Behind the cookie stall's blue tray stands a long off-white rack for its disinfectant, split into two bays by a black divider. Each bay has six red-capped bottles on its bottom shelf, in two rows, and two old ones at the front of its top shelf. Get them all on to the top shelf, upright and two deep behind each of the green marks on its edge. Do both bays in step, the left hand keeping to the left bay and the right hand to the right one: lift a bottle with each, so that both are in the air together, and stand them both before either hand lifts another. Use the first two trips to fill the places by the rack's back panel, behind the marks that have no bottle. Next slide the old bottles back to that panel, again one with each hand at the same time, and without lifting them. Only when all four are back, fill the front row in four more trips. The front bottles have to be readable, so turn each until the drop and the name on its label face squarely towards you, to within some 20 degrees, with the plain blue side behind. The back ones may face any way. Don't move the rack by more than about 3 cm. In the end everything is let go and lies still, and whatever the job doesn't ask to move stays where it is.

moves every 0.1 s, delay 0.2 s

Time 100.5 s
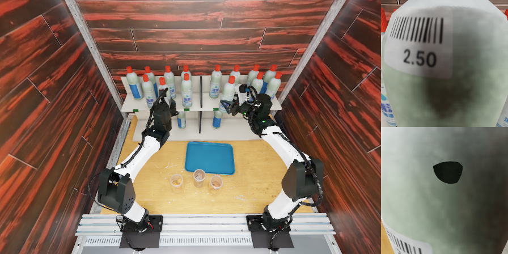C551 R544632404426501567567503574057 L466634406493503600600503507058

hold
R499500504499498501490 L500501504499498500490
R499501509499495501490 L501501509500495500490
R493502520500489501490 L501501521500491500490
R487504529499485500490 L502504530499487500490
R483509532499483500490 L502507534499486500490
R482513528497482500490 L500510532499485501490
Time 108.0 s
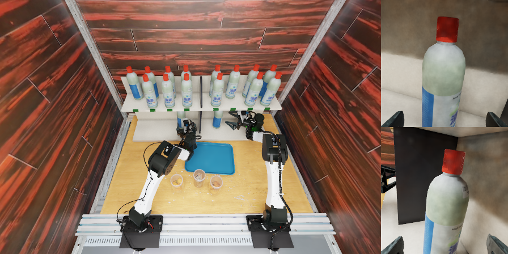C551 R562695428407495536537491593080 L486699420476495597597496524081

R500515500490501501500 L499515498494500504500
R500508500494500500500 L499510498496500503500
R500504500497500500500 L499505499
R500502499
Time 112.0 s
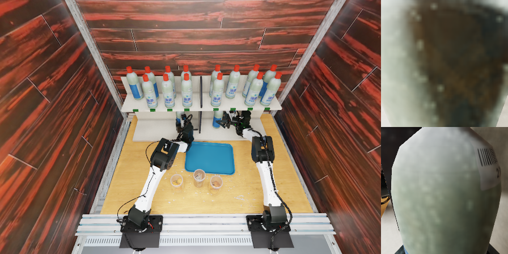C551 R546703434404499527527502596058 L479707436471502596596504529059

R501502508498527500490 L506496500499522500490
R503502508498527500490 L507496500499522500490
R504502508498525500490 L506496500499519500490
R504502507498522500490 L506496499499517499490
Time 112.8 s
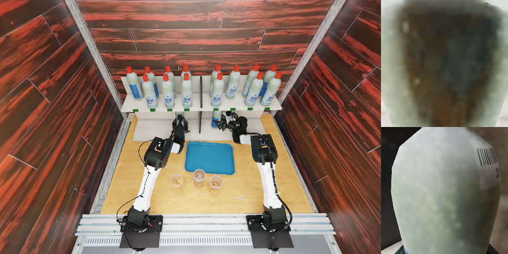C551 R544702435419498559559502581058 L479707438500501600600503500059

R505499501498505500516 L504493497499503499517
R504492501 L503488498
R506489500502499500500 L506484496502500498500
R509485500503496500500 L510483495502499498500
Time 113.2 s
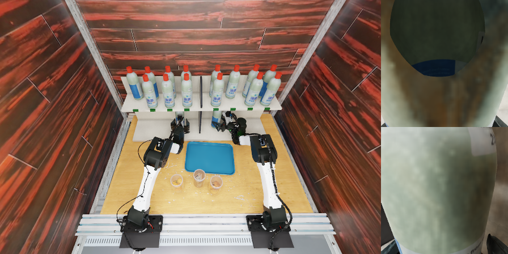C551 R545706435423502563563505577081 L480709437503504600600504497081

R508484499503489500500 L508483495502493498500
R505483497504483501500 L506482495502488498500
R505484497504478501500 L505480496503483498500
R502496494501475500500 L502480498504480498500
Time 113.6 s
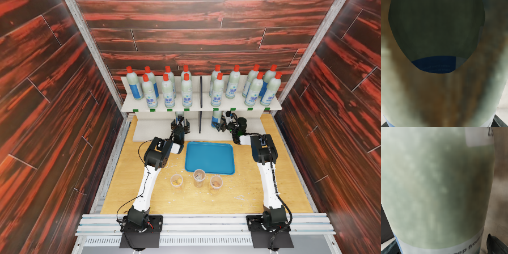C551 R546703436419501558558504581081 L480710437498506600600505502081

R499506491498474500500 L499485498503480498500
R500508490497475500500 L497495497501481499500
R501507491497478500500 L499502496499484499500
R503505492497481500500 L500503496499487500500
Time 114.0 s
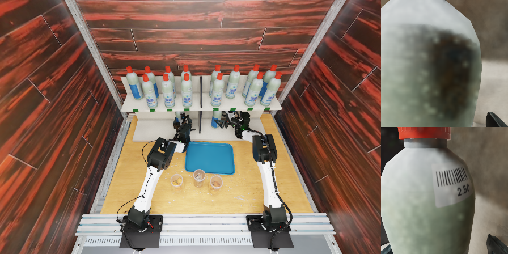C551 R546701437408498539539501592081 L481704437481501598598503519081

R502503493497486500500 L501501497499491499500
R502503494497490500500 L502500497500494499500
R502503495497494500500 L503499498500496499500
R503504497497496500500 L504500498
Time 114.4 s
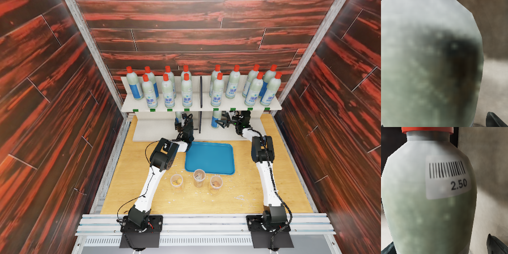C551 R545701436403499525525501597081 L480704436470502595595504530081

R503503498498498500465 L505500498500499499466
R503502498499498500465 L506499498500500499466
R503502499499499500482 L506499498501501499480
R504502500499500500489 L508499499501502499489
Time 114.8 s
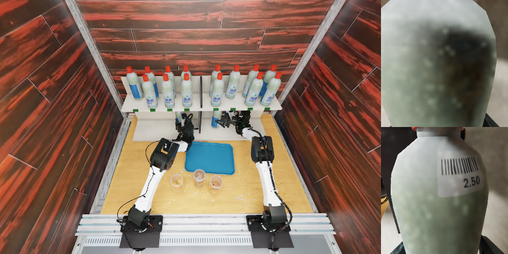C551 R545702435402499522522503598058 L479705436467502594594504533059

R504484500500500500489 L507481499501502499489
R503466500500500500489 L507463499501501499489
R503464496500501500490 L505461496500502500490
R503462491500503500490 L503459492501503499490
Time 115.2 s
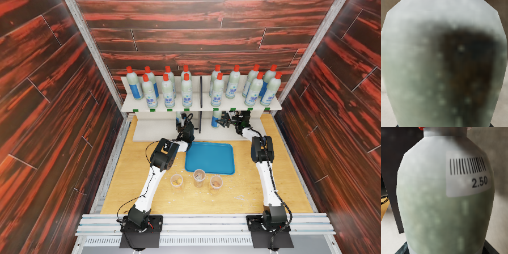C551 R545702435402499522522504598058 L479705436466503594594504533059

R503463477502506500490 L496460483504505498490
R502464466505509500490 L488460477506506497490
R501464458508510501490 L483460472508506496490
R499464457511511501490 L480460471509506496490
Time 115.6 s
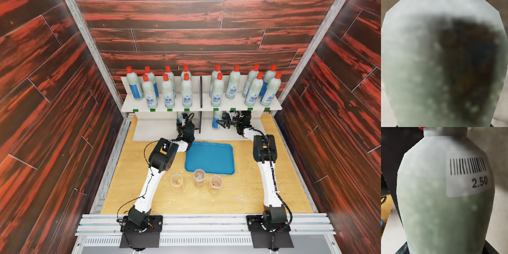C551 R546701429404503528528513595057 L480705431471509595596509528059

R500464458512512501490 L479460470510506496490
R501462459512514501490 L477461467511508495490
R501461460512515501490 L475462465512509495490
R501460467513514501490 L477463469512508496490
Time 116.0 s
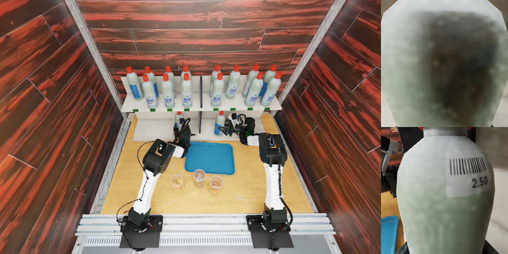C551 R549701414409505540541513590057 L477705420480511597598509519059

R502452475513516501490 L476458470513509496490
R505443481514519501490 L475454469513511496490
R505441487515517501490 L478453474513510497490
R506429491517519500490 L475441478513512496490
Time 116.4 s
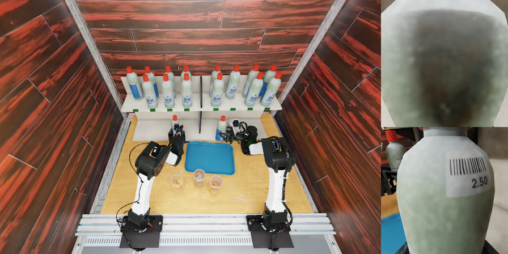C551 R550701403416509554555515582057 L471705409490512599599507509059

R508418496519521500490 L474429481514515496490
R506421498520517501490 L480430486515512496490
R503427501521510502490 L489431494518507495490
R505427502521513502490 L491423497520510495490
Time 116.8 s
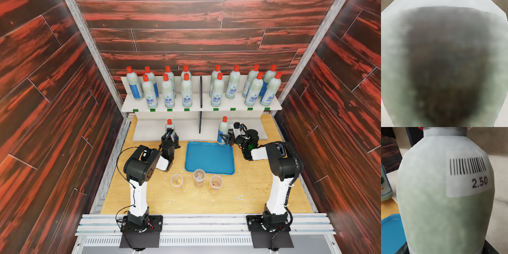C551 R552695399428514568569515571057 L462703401501519598600506498058

R507424498518518501490 L487417492518515495490
R504423496519515501490 L485418493518512495490
R501421498522509502490 L486421497521506495490
R505418501523512502490 L489420497520509496490
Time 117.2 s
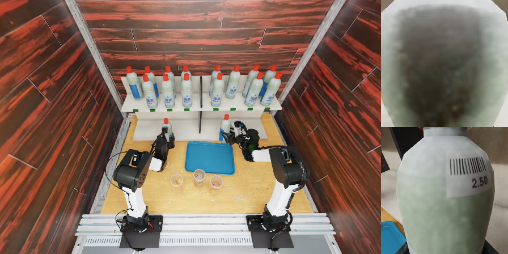C551 R554691399438518577579513560057 L459697399511520597599502489058

R505428501521510503490 L495434497517509497490
R506418499521515502490 L485419495518512497490
R504418498523511503490 L485418497521508497490
R502421497523508504490 L490423498521506498490
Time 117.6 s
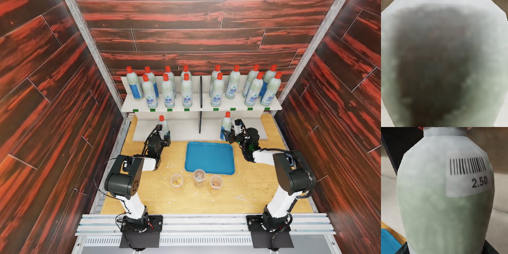C551 R555688399447520582585510552057 L456693398518521596598499482058

R502427499523504504490 L499429500522504498490
R504418499522510504490 L494417500521509498490
R502418498522509504490 L492416501522508498490
R501415498524506504490 L492414502524506498490
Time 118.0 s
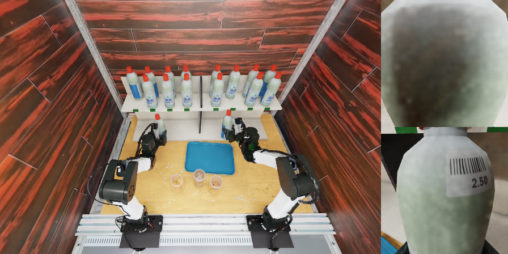C551 R556685399454522586589508546057 L454691397522523595597497478058

R500415500526503506490 L495418502526503499490
R500420502526502506490 L500427501524503500490
R499421502526501506490 L499430501523502500490
R498420501526500506490 L498429501524501500490
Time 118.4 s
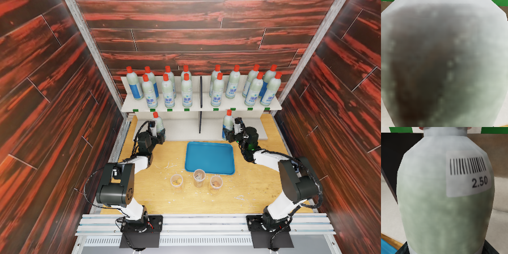C551 R557684398458524588591507541057 L452687398526522594596495474058

R497422501525500506490 L498431502524500500490
R500414501524507505490 L488423500521505500490
R500428501521507504490 L488438500517504500490
R505435501515514503490 L481441498512508500490
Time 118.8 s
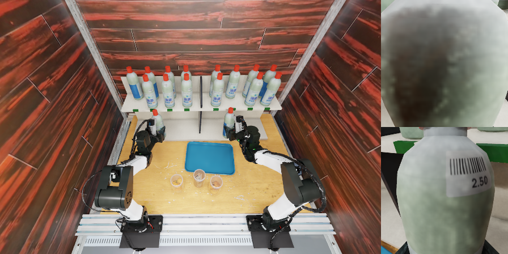C551 R557673398460515590592505540057 L453675398529513595596497471058

R510445502509519501490 L482448497506512501490
R515448503505525501490 L481452497501517501490
R517446503504527500490 L479451497500518501490
R521446506504529501490 L482453498499520501490
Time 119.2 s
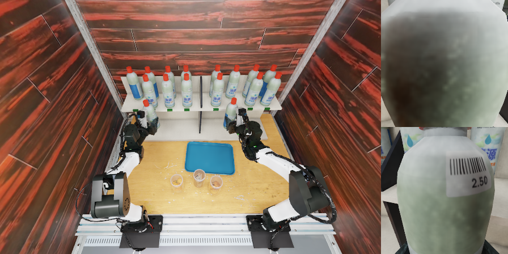C551 R555655398472506596596502528057 L443655399536503593593500464058

R523448509503530501490 L485458501498521501490
R522458513502528501490 L488472508496520500490
R520470518501525500490 L489490516494518499490
R514491520499519500490 L492512518491513498490
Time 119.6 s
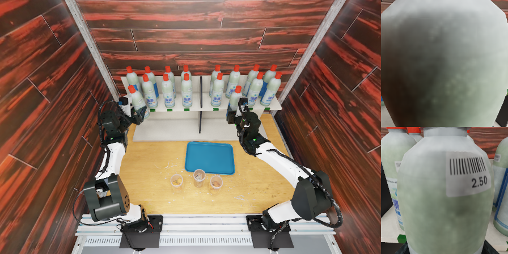C551 R558635399496501600600501504057 L435631399550497587587505450058

R509510519496513499490 L495524516490508497490
R504519516496508498490 L496524513491505497490
R500516513497505499490 L497518510494503498490
R499509510 L496512509497501499490
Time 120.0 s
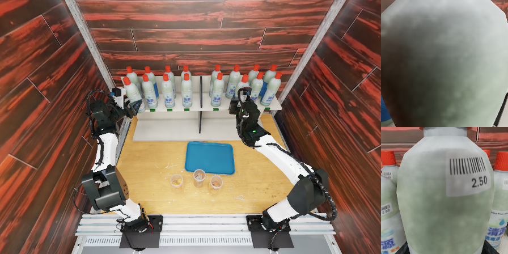C551 R562630402511501599599500489057 L433631403559501581581501441058

R498503508 L496512508
R498500507503501502490 L496513508497499499490
R498500507503501502490 L495514509497499499490
R498501507503501502490 L495513509497499499490
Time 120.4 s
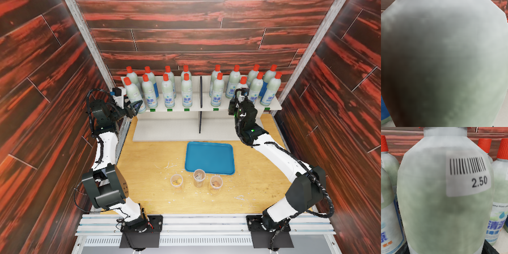C551 R562632403513504599599498487057 L433631403560501580580501440058

R498501507503501502490 L496512508
R498499505503500502490 L497509505
R499496502503500502490 L498504502
R500494500503500502490
